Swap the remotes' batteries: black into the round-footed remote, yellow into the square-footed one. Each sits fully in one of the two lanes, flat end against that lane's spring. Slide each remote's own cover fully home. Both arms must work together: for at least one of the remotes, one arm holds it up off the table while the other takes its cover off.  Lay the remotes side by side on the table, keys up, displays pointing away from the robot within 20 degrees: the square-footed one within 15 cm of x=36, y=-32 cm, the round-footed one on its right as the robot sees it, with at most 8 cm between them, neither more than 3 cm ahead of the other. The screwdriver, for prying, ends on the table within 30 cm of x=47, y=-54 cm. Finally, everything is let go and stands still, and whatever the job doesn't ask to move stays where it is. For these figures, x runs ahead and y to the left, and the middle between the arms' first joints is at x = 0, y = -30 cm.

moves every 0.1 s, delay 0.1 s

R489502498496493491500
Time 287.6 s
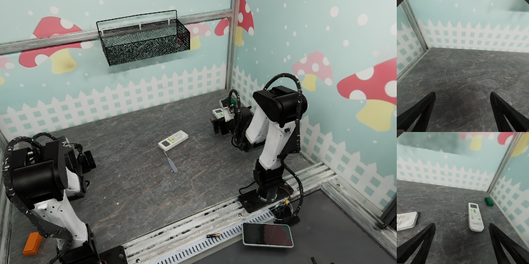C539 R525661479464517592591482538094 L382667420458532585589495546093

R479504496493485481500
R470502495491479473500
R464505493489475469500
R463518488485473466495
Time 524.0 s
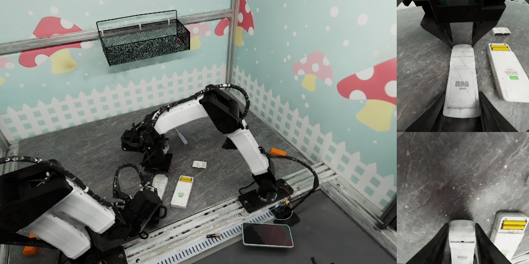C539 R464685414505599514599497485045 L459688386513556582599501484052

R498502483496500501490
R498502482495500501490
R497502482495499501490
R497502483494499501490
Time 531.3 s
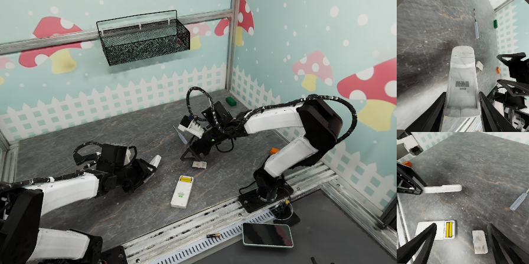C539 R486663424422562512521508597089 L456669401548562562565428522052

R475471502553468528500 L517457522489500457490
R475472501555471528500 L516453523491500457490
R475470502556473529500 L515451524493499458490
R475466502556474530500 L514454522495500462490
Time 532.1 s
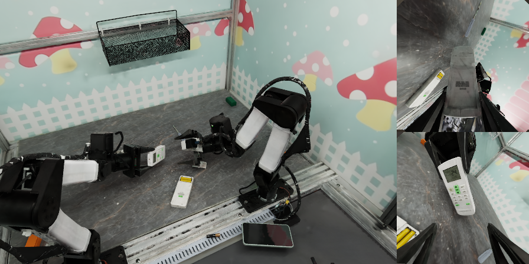C539 R478664426403524504486433573089 L459659411573539556505415552052

R491466493531486520500 L506473507507504491490
R494472494522490515500 L505477506507504494490
R496479495515493511500 L504479506508504496490
R497483497511495508500 L503480506508504497490
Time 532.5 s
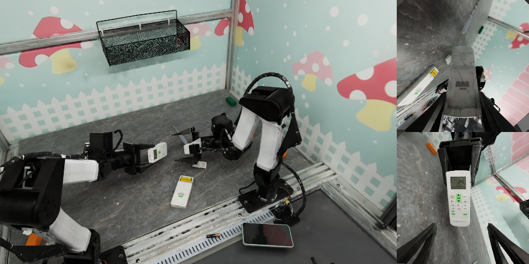C539 R476659425401510497490416554089 L460656412575535556499416554052

R497487497508496506500 L503480506508504497490
R497490498506496505500 L503483505507503498490
R497491498505497504500 L503489502505502499490
R497492499504497504500 L502495501503501499490
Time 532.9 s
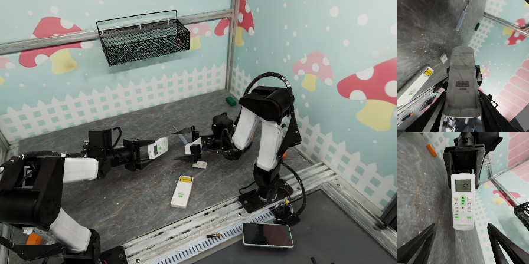C539 R476657424400507495492414550089 L461652413577530556498413549052

R498493500503498503500
R498496500502499502500
R499498500 L500502499
L500503499
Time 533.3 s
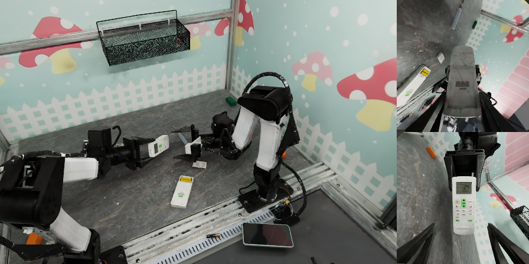C539 R476655424400504493493412546089 L461650414578528556498412547052

L499503499
L500503499
L500503499
L500503499
L500503499
L499503499
R492500501500499500500 L499503499
R484499502 L500503499
R479500503 L500503499
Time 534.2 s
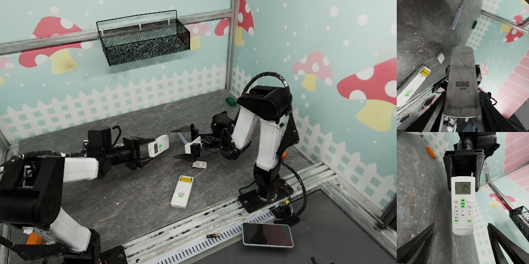C539 R475655425400503493494411546089 L461650414578528556498412547052

R478501500499499500500 L500503499
R480505500 L499502499
R481506500
R484504500
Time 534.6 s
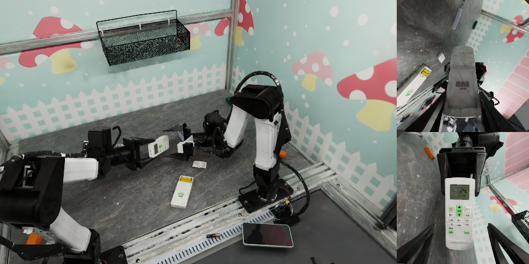C539 R468655425400503490493411545089 L461651413578528556498412547052

R487503501
R492503501
R496503502
R498502501499501499492
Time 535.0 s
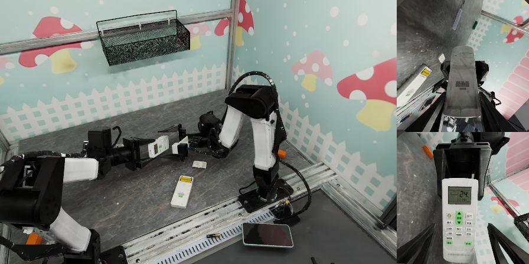C539 R464655425400503491493411545089 L461651413578528556498412547052

R499502501499501499492
R499502500499501499484
R499503500499501499484
R499502500499501499484
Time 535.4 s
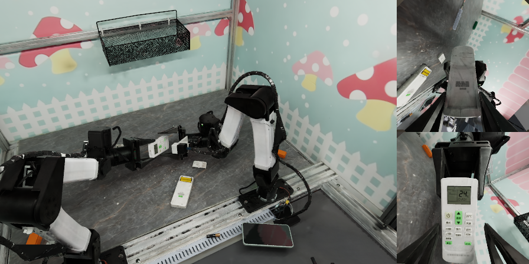C539 R464655425400503491494411545073 L461651413578528556498412548052

R500502500499500499484
R500502500499500499484
R500499501500500501484
R500498501500501501484
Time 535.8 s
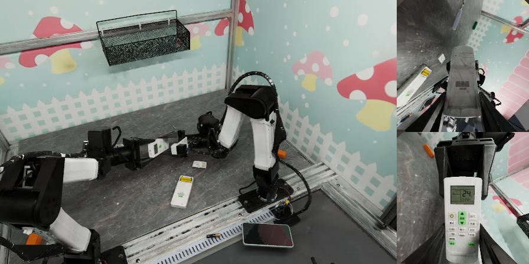C539 R463657424400504491492412546053 L461651413578528556498412547052

R500497501500501501492
R501497502500501501492
R501497501500501501492
R500497501
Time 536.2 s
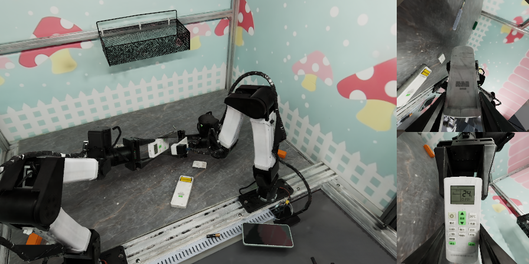C539 R463657424400504491492412546053 L461651413578528556498412547052

R500498501
R501498501
R501498501
R500498501
R500498501
R500498501
R500498501
R500498501
R500498501
R500498501
R500498501
L500500500500501500532
L500501500500501500532
L500501500500501500527
R500502497
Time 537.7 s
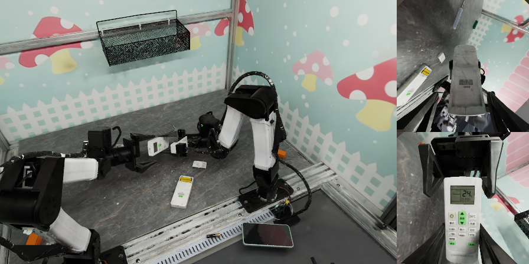C539 R463656425400503494494412547053 L461651413578528555498412548082

R500503495501497499490 L499501502
R500503495501496499490 L499501502
R500503495501497499490 L486496492
R500503496501497499490 L473491482
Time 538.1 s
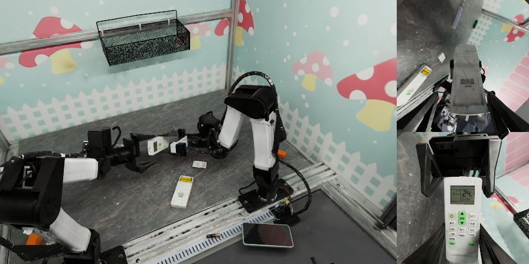C539 R463655425400502494495412547053 L461651413579528555498412548083

R500503497 L468488474501500503500
R500503498 L473490468501503505500
R500504502492505494490 L492503468502506512500
R499505507482511490490 L505511472504507519500
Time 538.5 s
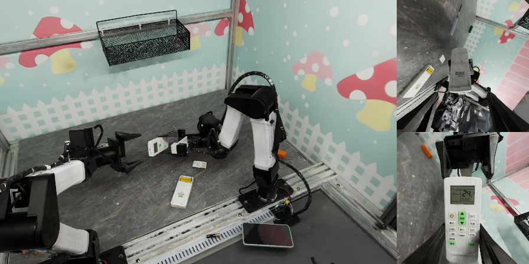C539 R463656424400503492494412546053 L450646408575528559500410543083

R500504512474517487490 L518513477509508527500
R500502515469520486490 L523515482512507534500
R500506518466523484490 L523516487515505538500
R500509520464524483490 L520516491517503540500
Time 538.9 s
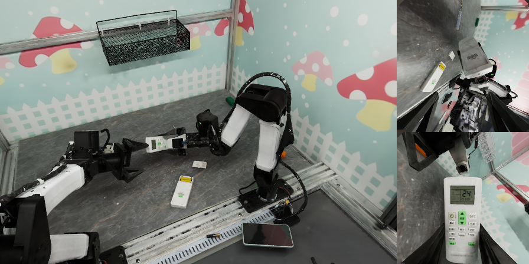C539 R463655426401513502491423563053 L457649399574541554526409534083

R500510520464525482490 L516515495519501540494
R502511519463525482490 L514514497520500541494
R504511517464525482490 L511515500520498540500
R505511516464525482490 L510515501521497540500
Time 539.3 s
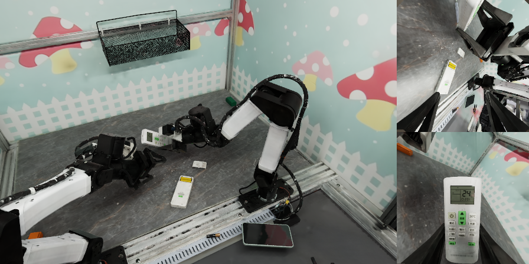C539 R461656431406531515497448585053 L467655393562557554560422514077

R506512514466525483490 L508518504522497538500
R507512513468526483490 L507521505522497537500
R507514512470527484490 L506523506523496535500
R507516512471528484490 L508525505523497533500
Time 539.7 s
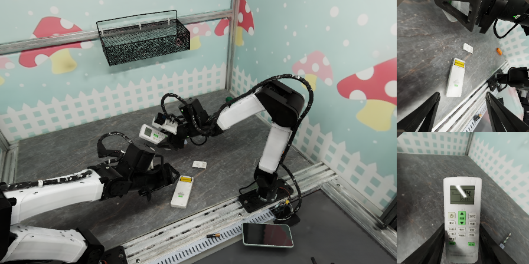C539 R461658436417550522511476596053 L475664388543567560585448496077

R508521512473529484490 L508525505523497531500
R509525512475529483490 L509522506523497529500
R509526511477530484490 L507515507522497525500
R509525511479531484490 L506510506520497521500
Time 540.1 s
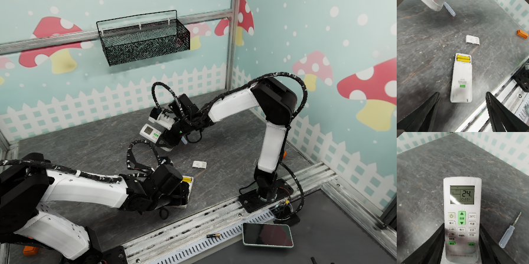C539 R461662439431568526532497595053 L480676385525569568597481484077

R509525512482532485490 L503500508517496514500
R509526512485532485490 L503495508514496509500
R510527512487533485490 L502489509512496504500
R511528512488533484490 L502487508509496501500
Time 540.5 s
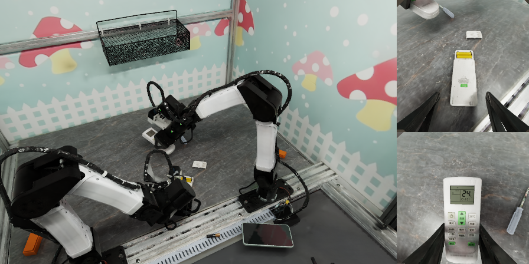C539 R461670443449581529557507582053 L482681385515565575598499481077

R511526512489533484490 L501488507508496500500
R512525512490532484490 L501489506506497500500
R513522510491529485490 L501490505506497500500
R515520507492525486490 L501491505506497500500
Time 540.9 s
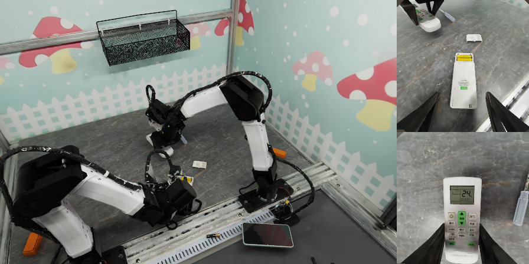C539 R460678447468590530578507562053 L482680386514562577598500482077

R516515504495520488490 L501492504505497500500
R516510503497515489490 L500495503503498500500
R515505502499510492490 L499497502
R512503502500507493490
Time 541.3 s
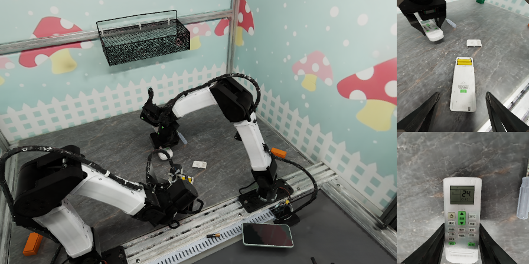C539 R461682448480594528588504548053 L482678387513559580599500484077

R511502502501505494490
R510501502501504495490
R510501502501503495490
R509501502501503495490
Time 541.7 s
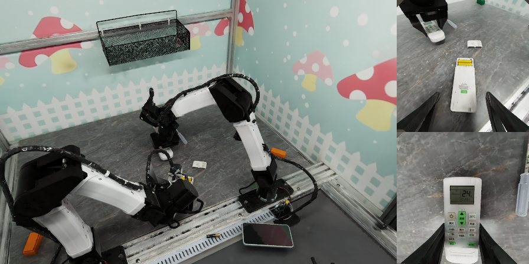C539 R462683448482594528589503545053 L482678387512558580599501484077

R508501502501502496490
R505501502501502497490
R504501501
R502501500
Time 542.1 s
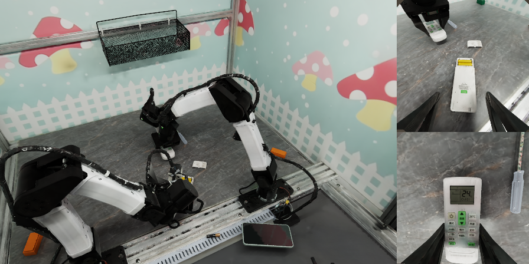C539 R464683448486595529590500543053 L482678387512558580599501484077

hold
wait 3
R500507500499499501490
R501513500498498502490
R502517500498498503490
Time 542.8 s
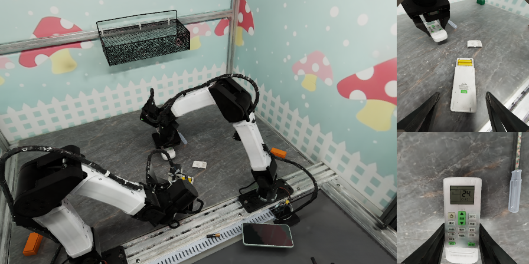C539 R464683448487595529590499543053 L482678387512558580599501484077

R503519498498498502490
R501517498498497502490
R499513499498498502490
R498510499498498502490
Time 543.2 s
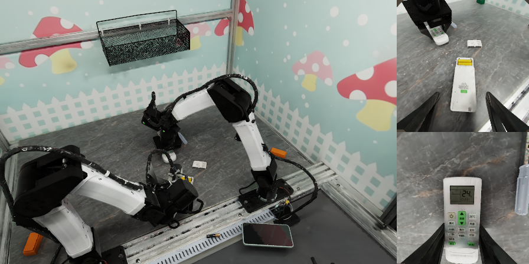C539 R465687448486595529590500543053 L482678387512559580599501484077

R500508499498498501490
R501507498498498501516
R502506498498498501516
R502506498498498501512
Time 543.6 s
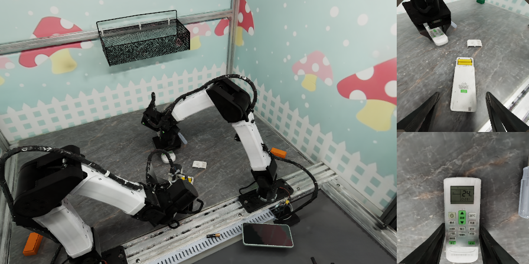C539 R464688448485594530590501543061 L482678387512559580599501484077

R503507497497498500500
R503505498497498500500
R502502499
R501492500
